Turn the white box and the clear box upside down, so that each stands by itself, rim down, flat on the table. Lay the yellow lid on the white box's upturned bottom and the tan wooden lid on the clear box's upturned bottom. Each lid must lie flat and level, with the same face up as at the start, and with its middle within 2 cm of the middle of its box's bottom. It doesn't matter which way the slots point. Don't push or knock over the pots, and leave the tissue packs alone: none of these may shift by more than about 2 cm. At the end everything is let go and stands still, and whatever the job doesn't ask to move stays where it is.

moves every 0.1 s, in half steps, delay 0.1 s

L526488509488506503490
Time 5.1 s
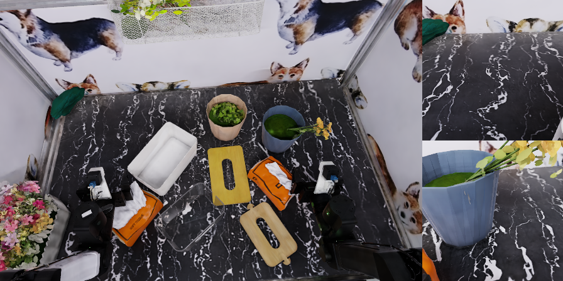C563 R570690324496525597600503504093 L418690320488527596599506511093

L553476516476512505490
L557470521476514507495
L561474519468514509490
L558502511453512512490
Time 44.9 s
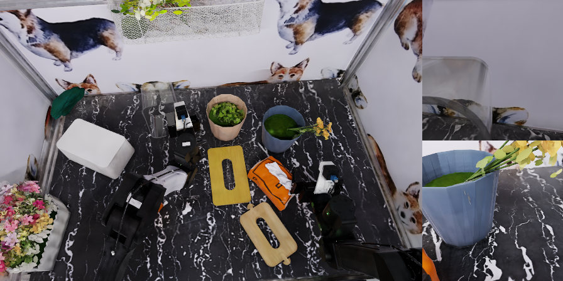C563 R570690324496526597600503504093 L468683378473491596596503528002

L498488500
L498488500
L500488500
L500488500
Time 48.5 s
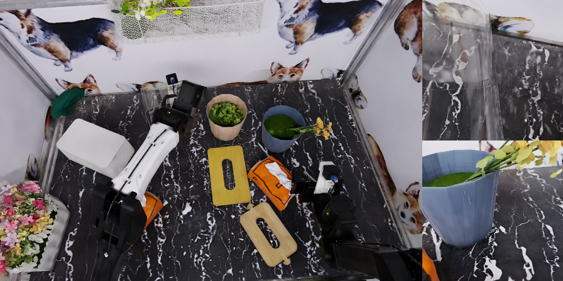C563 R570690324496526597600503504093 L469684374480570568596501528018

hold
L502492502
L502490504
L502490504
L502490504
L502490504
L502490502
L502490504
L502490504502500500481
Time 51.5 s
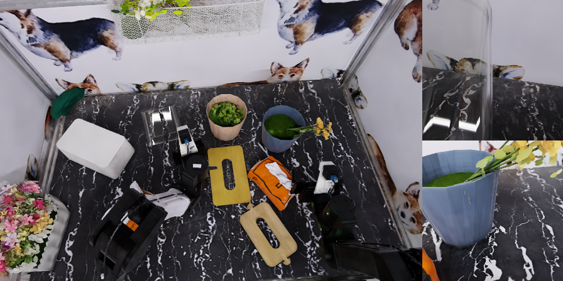C563 R570690324496526597600503504093 L472688356471506596596499529002

L511498476522504505498
L509498476522504505498
L509496482516504505498
L509492486510506504498
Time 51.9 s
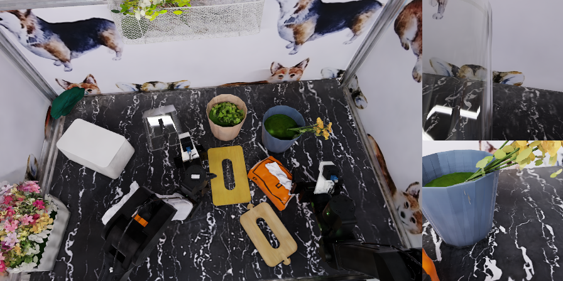C563 R570690324496526597600503504093 L473690353470497595596499530002

L508490490506506502498
L510490490504506502498
L510490492504506502498
L510490492504508502498
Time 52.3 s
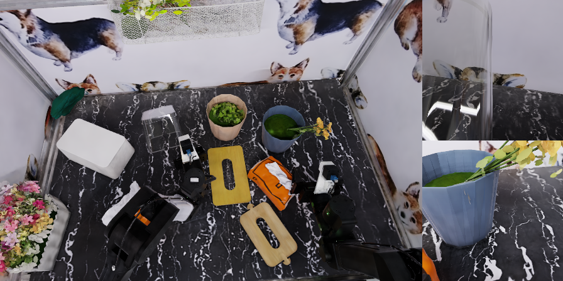C563 R570690324496526597600503504093 L472690353469495595595499531002

L512492495504508502498
L512492497504506500498
L512490501502506500498
L508494500
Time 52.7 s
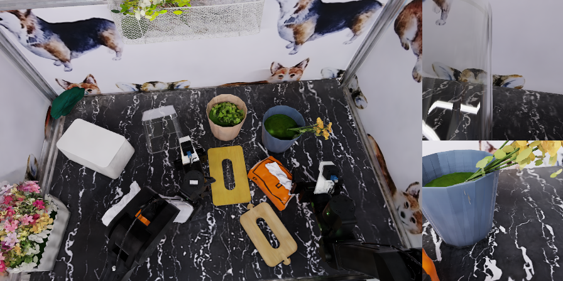C563 R570690324496526597600503504093 L473689352471493595596500529002

L502496502
hold
hold
L498496502
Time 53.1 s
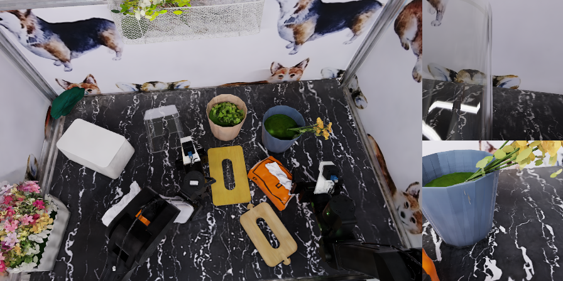C563 R570690324496526597600503504093 L474689352473493596596500527002

hold
hold
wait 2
L500496500
L500494500
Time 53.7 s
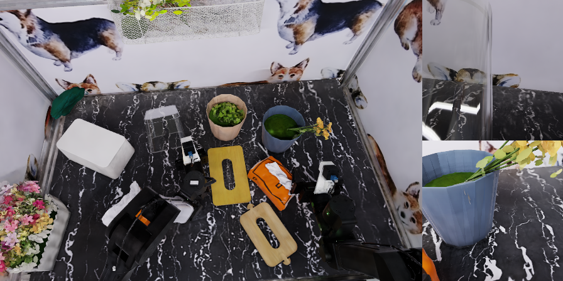C563 R570690324496526597600503504093 L474690352473494596596501527002

L500494500
L498494500
L498494500502500498517
L498494500502500498517
L500496500502500498513
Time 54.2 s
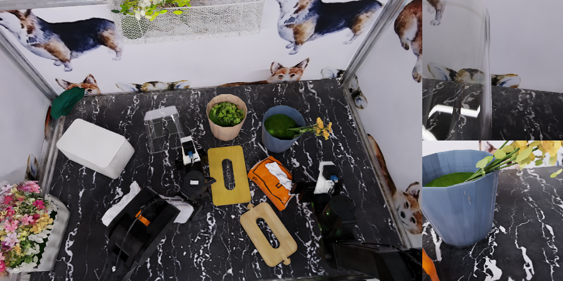C563 R570690324496526597600503504093 L474689352473493596596500527011

L500508500
L500516500
L500516500
L505532484482502499500
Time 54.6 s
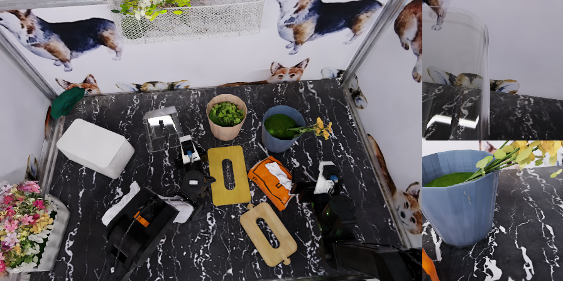C563 R570690324496526597600503504093 L474687352473492596596498527018

L508548466468504499500
L508562452456504496500
L512558449452504494500
L510564448454500492500
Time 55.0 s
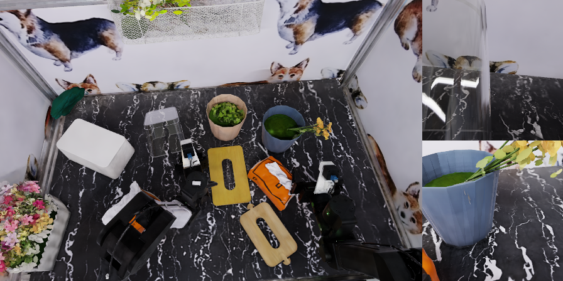C563 R570690324496526597600503504093 L476692346476507597597500524018

L504578446454498494500
L500590446458496496500
L498594446460496498500
L499576444464496498500
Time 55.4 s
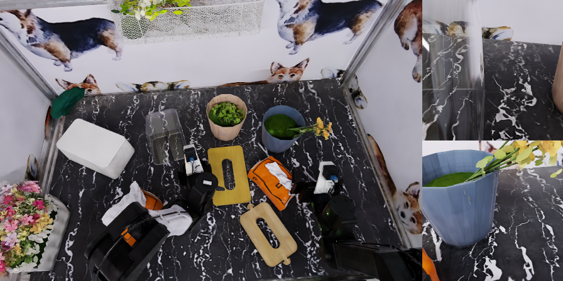C563 R570690324496526597600503504093 L478699340479524595598500522018

L499558442468496497500
L499534436472496497500
L501518434476494497500
L496512446482494499500
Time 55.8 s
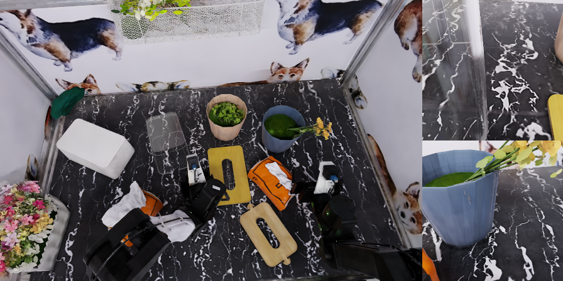C563 R570690324496526597600503504093 L481707332480538590598500521018

L492510454486492501500
L486514457488492503500
L484514457490492506500
L484510461492494508500
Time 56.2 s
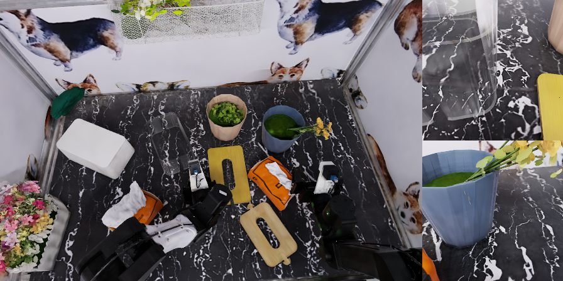C563 R570690324496526597600503504093 L483707326482544588598498521018

L486506465494494508500
L483504471496494508500
L483504471496492508500
L481504471496492508500
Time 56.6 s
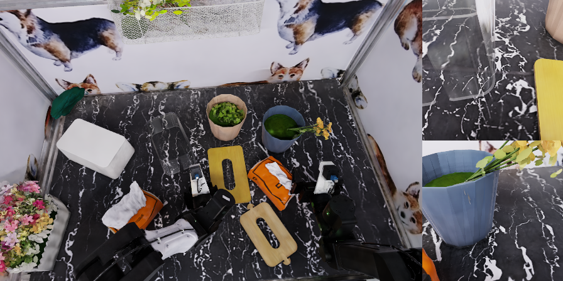C563 R570690324496526597600503504093 L484708322483547587598498521018

L481502475498492508500
L479500481500492510500
L477502487500492510500
L474502489500492510500
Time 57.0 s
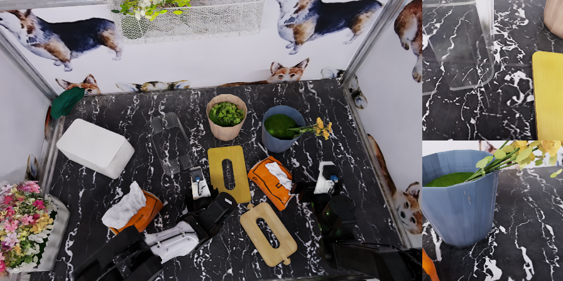C563 R570690324496526597600503504093 L485708320483548586598498521018

L476502489500492510500
L476500491500492510500
L480500493500494508500
L488498495500496506500
